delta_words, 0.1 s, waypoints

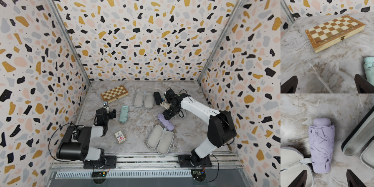R 224 764 428, -5 99 10, 81 -3 59, 64. L -248 788 494, -10 44 89, 99 7 8, 94. Camera 870, 1 77 64, 100 -1 0

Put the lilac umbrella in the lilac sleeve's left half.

R left 5 down 1 near 12 tipnear 6 ccw 1 tipright 2 close 1
